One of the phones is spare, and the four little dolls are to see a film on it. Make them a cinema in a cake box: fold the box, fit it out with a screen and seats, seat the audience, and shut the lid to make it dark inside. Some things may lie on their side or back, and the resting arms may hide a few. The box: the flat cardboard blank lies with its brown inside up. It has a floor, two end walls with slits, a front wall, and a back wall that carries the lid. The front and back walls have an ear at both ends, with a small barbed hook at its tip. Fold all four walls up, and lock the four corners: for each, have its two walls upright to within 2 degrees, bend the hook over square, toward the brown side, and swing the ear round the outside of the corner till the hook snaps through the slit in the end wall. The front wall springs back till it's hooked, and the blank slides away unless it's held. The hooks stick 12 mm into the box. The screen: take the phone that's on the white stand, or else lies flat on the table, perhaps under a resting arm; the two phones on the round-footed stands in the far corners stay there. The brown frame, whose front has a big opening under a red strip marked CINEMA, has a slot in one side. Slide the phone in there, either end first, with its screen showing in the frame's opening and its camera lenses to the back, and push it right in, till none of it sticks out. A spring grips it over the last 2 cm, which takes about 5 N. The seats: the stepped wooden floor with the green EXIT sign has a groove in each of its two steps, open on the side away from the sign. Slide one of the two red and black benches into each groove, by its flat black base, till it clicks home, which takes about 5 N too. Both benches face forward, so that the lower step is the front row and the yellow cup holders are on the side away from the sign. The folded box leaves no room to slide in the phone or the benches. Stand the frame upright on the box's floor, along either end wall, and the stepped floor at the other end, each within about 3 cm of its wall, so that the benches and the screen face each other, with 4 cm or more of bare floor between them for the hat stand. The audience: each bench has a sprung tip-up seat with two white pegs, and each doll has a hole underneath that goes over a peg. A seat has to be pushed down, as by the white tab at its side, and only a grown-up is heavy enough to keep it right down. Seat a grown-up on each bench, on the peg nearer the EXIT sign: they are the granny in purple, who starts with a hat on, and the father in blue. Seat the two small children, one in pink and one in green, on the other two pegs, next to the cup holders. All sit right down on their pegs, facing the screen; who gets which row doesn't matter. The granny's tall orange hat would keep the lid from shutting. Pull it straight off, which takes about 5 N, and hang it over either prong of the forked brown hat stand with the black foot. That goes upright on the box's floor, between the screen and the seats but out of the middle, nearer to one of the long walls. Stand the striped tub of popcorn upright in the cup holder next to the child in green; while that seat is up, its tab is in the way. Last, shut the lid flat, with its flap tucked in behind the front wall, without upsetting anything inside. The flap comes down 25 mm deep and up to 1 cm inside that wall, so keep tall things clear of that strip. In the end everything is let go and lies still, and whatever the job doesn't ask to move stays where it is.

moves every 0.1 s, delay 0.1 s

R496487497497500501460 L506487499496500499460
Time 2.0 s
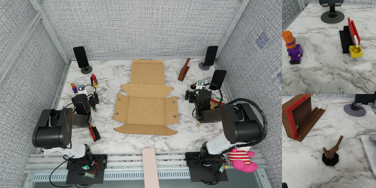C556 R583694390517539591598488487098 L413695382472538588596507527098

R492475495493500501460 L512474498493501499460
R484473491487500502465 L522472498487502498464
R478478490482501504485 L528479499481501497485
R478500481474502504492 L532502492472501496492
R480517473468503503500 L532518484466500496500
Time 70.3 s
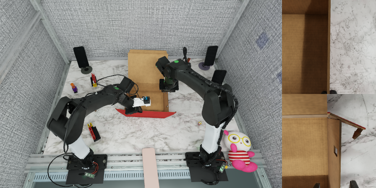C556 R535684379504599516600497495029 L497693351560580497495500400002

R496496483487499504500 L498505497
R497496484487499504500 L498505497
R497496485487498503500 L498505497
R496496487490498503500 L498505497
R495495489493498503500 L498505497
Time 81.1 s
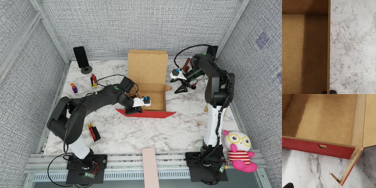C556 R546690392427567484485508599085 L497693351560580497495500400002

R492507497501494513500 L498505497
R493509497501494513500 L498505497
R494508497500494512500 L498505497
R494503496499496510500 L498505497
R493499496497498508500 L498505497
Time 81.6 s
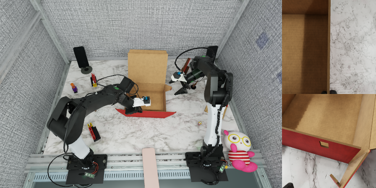C556 R546694392424562482476499597085 L497693351560580497495500400002

R493495496496500507500 L498505497
R493494496495501507500 L498505497
R493495496495502506500 L498505497
R494495496494502506500 L498505497
R495496497494502505500 L498505497
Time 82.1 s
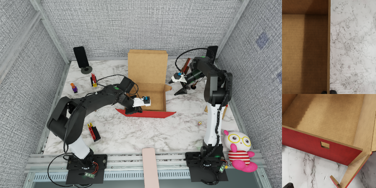C556 R545694392422560481474496596085 L497693351560580497495500400002

R497498497495501503500 L498505497
R498499499 L498505497
R499498501 L498505497
R500498502 L498505497
R500499501 L498505497
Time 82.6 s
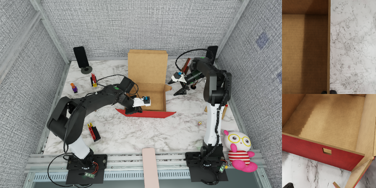C556 R544693391419555479475500597085 L497693351560580497495500400002

L498505497
L498505497
L498505497
L498505497
L498505497
L498505497
L498505497
R496503499 L498505497
R492506498 L498505497
R489508497 L498505497
R486509497 L498505497
R484504499 L498505497
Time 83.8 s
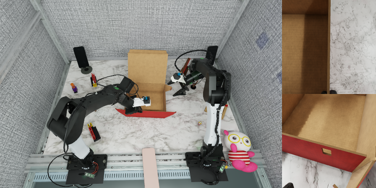C556 R543695391420556479475501597085 L497693351560580497495500400002

R484500501 L498505497
R484497503 L498505497
R484495503 L498505497
R487493502 L498505497
R491492502 L498505497
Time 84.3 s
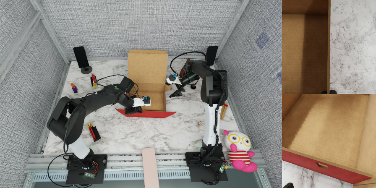C556 R537698391421556478474502597085 L497693351560580497495500400002

R495492498502501502500 L498505497
R497491495503501502500 L498505497
R497490491503501502500 L498505497
R497487492504501501500 L498505497
R496486490503501501500 L498505497
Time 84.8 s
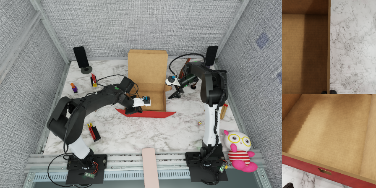C556 R537699389420556479475501597086 L497693351560580497495500400002

R497487487 L498505497
R496487484 L498505497
R496486482 L498505498
R495486483 L498505498
R495486481497498501500 L498505498
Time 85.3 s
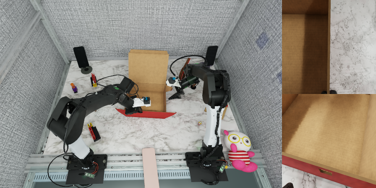C556 R538700388420557483477497597086 L497693351560580497493501400002

R494486479497498501500 L498505499
R494486478497498501500 L498505499500498503498
R494486478496498501500 L498505499500498503498
R493486480495497501500 L498505500500498503498
R492486480495497501500 L498505500500497503498
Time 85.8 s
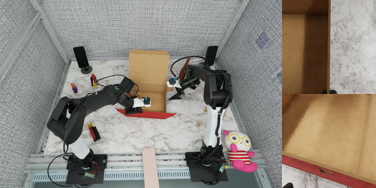C556 R538700387420557484478495597086 L497693351560580496492501400002

R492486480495497501500 L498505500500497503498
R492486480495497501500 L498505500500497503498
R493487481495497501500 L498505500499497503498
R492487482495498501500 L498505500499497502498
R492487482495497501500 L498505500499497502498
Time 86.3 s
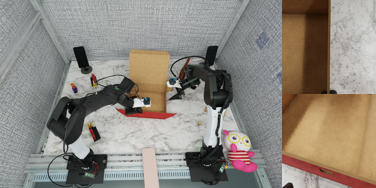C556 R538699387420558485478495597086 L497693350560580496492501400002

R492487482495497501500 L498505501499497502498
R492487482495497502500 L498505501499497503498
R492487483495498502500 L498505501499497503498
R492488483495498502500 L498505501499497503498
R492488484495498502500 L498505501499496502498
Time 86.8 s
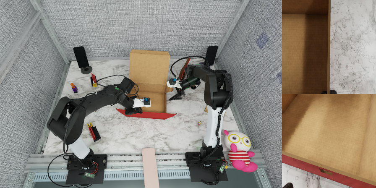C556 R538699387420559484478495597086 L497693350560580496491501400002

R491488485495498502500 L498505501499496502498
R492489486495498502500 L498505502499496502498
R492491487495498502500 L498505502499496502498
R493492488495498502500 L498505502499496502498
R494493489496498502500 L498505502499496502498
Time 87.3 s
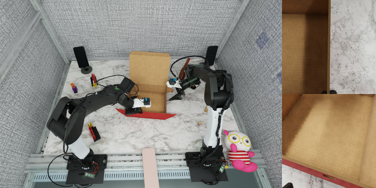C556 R538698385420558484477496597086 L497693350560580496491501400002

R494494490496498502500 L498505502499495502498
R494494490496498502500 L498505502499495502498
R494494490496498502500 L498505502499495502498
R494494490496498502500 L498505502499495502498
R494494491496498502500 L498505502499495502498
R494494491496498502500 L498505502499495502498
R494494491496498502500 L498505502499495502498
R494495491496498502500 L498505502499495502498
R494494491496498502500 L498505502499495502498
R494494491496499502500 L498505502499495502498
R494494491496499502500 L498505503499495502498
R494495491496498502500 L498505503499495502498
R494495491496498502500 L498505502499495502498
R494495491496498502500 L498505502499495502498
R494495491496498502500 L498505503499495502498
R495495497496499502500 L498505503499495502498
R495494504496499502500 L498505503499495502498
R495495510496499502500 L498505503499495502498
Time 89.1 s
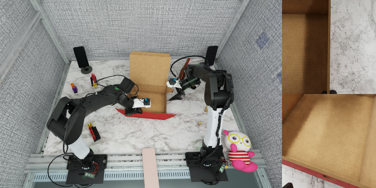C556 R538697385420558483477497597086 L497693350560580495490502400002

R496499516497499502500 L498505503499495502498
R504506520 L498505502499495502498
R508506523 L498505501499496502498
R510506522 L498505501499497502498
R518502523503502501500 L498505500499498502498
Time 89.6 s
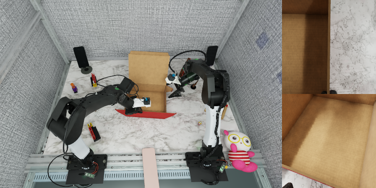C556 R536692387420556477474502596087 L497693351560580497493502400002

R527498525504503501500 L498505499498498502498
R526499524505503501500 L498505499498498502498
R522504521505503500500 L498505497498498502498
R517513518504503499500 L497505497497498502498
R515516518504503499500 L497505496497498502498
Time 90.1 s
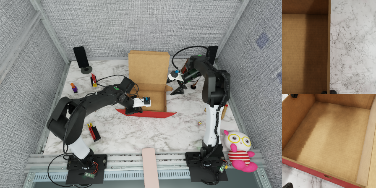C556 R538688388419554476473502596087 L497693351560580498493503400002

R515516518504503498500 L497505497497498502498
R515516518504503498500 L497505497497498502498
R513515517503503498500 L497505496497498502498
R510514514503502498500 L497505496497499502498
R506510510503501498500 L497505496497499502498
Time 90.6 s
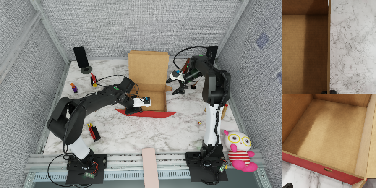C556 R541690390419554478475502597087 L497693352560580499494503400002

R502506507504500498500 L497505496497499502498
R501504505504500498500 L497505496497499502498
R501503503502500498500 L497505495497499502498
R501502501 L497505496497499502498
L497505495497499502498
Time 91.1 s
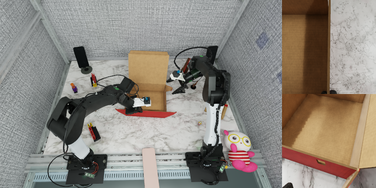C556 R542692393419555480475499597087 L497693352560580499494503400002

L497505495497499502498
L497505496497499502498
L497505496497499502498
L497505495497499502498
R498487499500502498500 L497505495497499502498
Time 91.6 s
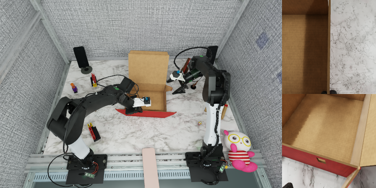C556 R542692393420556480475499597087 L497693352560580499494503400002

R497474499499504497500 L497505496497499502498
R497472501499511493500 L497505496497499502498
R496471502500516490500 L497505496497499502498
R494475502501520488500 L497505495497499502498
R494484505501522488500 L497505495497499502498
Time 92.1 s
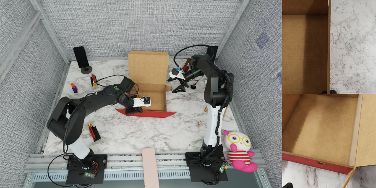C556 R542687392422561486486505599087 L497693352560580499494503400002

R495493509501524488483 L497505495497499502498
R496497512501526489483 L497505495497499502498
R497496513502527490491 L497505496497499502498
R496492514503528492500 L497505496497499502498
R496490516505529494500 L497505495497499502498
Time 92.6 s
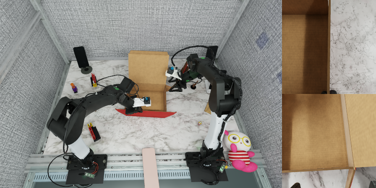C556 R540686391432573503515510598070 L497693352560580499494503400002

R496489517506529495500 L497505495497499502498
R496489517507529496500 L497505496497499502498
R496487518509529497500 L497505496497499502498
R497487518510529499500 L497505495497499502498
R497485518511530500500 L497505495497499502498
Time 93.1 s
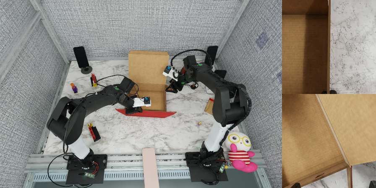C556 R538686391444579523547508588070 L497693352560580499494503400002

R497483520512530502500 L497505495497499502498
R497482520513530503500 L497505495497499502498
R497480521515529505500 L497505495497499502498
R497479521516529506500 L497505496497499502498
R496477521517529508500 L497505496497499502498
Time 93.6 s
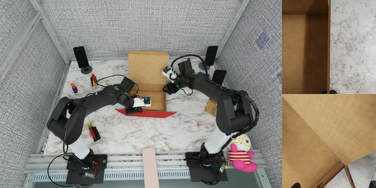C556 R537687391459580544576503565070 L497693352560580499494503400002

R496475521518529510500 L497505495497499502498
R498475520517522509500 L497505495497499502498
R499474520515514507500 L497505495497499502498
R500473519514508506500 L497505496497499502498
R498474516512504505500 L497505495497499502498
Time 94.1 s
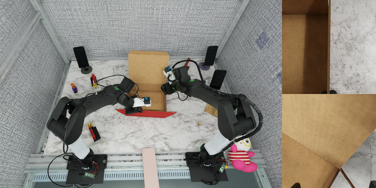C556 R536687393469575558589501547070 L497693352560580499494503400002

R497476513511502504500 L497505495497499502498
R497477512511502504500 L497505495497499502498
R497478511510501504500 L497505496497499502498
R497484508508500503500 L497505495497499502498
R497491506505500502500 L497505495497499502498
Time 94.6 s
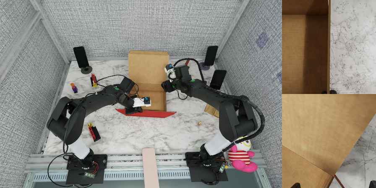C556 R536683396468571564590500544070 L497693352560580499494503400002

R498498503 L497505495497499502498
L497505495497499502498
R499502500 L497505495497499502498
L497505495497499502498
R499502499 L497505495497499502498
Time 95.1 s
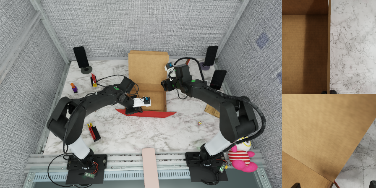C556 R536681397467568566590500545070 L497693352560580499494503400002

R500502499 L497505496497499502498
R500502499 L497505495497499502498
R500502499 L497505495497499502498
L497505495497499502498
R500502499 L497505495497499502498
L497505495497499502498
L497505495497499502498
L497505496497499502498
L497505495497499502498
L497505495497499502498
L497505495497499502498
R501510500 L497505495497499502498
R500518500 L497505495497499502498
R500524501 L497505495497499502498
R499526504 L497505495497499502498
R498523505 L497505496497499502498
R497518506 L497505495497499502498
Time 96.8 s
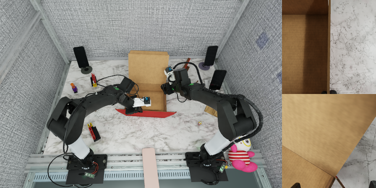C556 R536689395468570564590500545070 L497693352560580499494503400002

R497513507503500501500 L497505495497499502498
R497507507503500501500 L497505495497499502498
R498502506 L497505495497499502498
R498500505 L497505495497499502498
R498500504 L497505495497499502498
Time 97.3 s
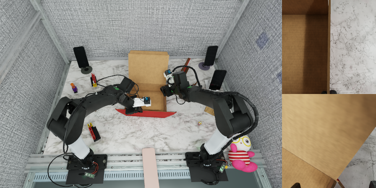C556 R536693396468569565589500545070 L497693352560580499494503400002

R499501504 L497505495497499502498
R499502503 L497505495497499502498
R499502503 L497505495497499502498
R499501501501500500494 L497505495497499502498
R498500500500500500494 L497505495497499502498
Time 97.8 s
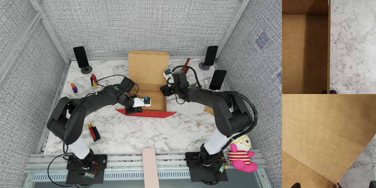C556 R536694396467568565589500545069 L497693352560580499494503400002

R498499499500500500490 L497505495497499502498
R497500498500500500493 L497505495497499502498
R497500498500500500492 L497505495497499502498
R496500496500500500495 L497505495497499502498
R496500495499500501492 L497505495497500502498
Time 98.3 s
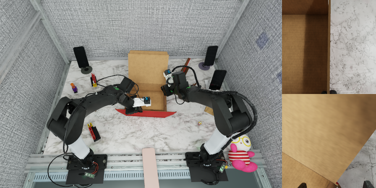C556 R536694397469568566590498544056 L497693352560580499495503400002

R496500494499500501494 L497505495498500502498
R496500494498502500492 L497505495498500502498
R497500494498504500495 L497505494498500502498
R498499494497506500492 L497505494497500502498
R499499494496508500494 L497505494497500502498
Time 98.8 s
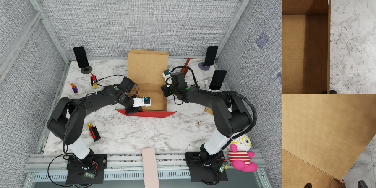C556 R535694396471568568591498541045 L497693352560580499495503400002

R500500494495509499491 L497505494498500502498
R500499494495509499494 L497505494498500502498
R501498496495509499492 L497505494498500502498
R501497496495510499495 L497505494498500502498
R501497497495510500492 L497505494498500502498
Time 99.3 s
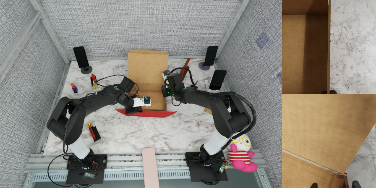C556 R534695395480570568595499530032 L497693352560580499495503400002

R501497497495510500495 L497505494497500502498
R500497498495511500492 L497505495498500502498
R500498498494511499495 L497505494498500502498
R499498498494511500493 L497505494498500502498
R500498497495511500495 L497505494498500502498
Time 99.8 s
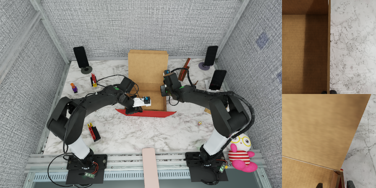C556 R535694394489573567599499517021 L497693352560580499495503400002

R500497497495511500493 L497505494498500502498
R499497497495510500495 L497505494498500502498
R499497497495510500494 L497505494497500502498
R499497497495509500500 L497505494497500502498
R499497497495508500500 L497505494498500502498
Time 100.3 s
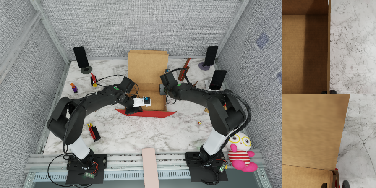C556 R535695394497576565600499505014 L497693352560580499495503400002

R499497497496507500500 L497505494498500502498
R499497496496507500500 L497505494498500502498
R498497496496507500500 L497505494498500502498
R498497496496504500500 L497505494498500502498
R497497496497502500500 L497505494497500502498
